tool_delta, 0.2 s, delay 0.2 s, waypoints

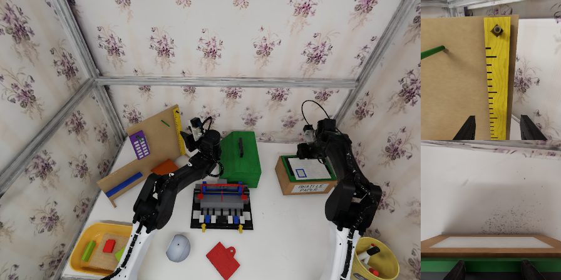R 431 724 606, -2 88 48, 100 0 4, 50. L -110 614 650, -68 0 73, 73 0 68, 44. Camera 851, 0 72 70, 100 1 0

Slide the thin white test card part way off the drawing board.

R499499499500498500501 L495502500499499500499
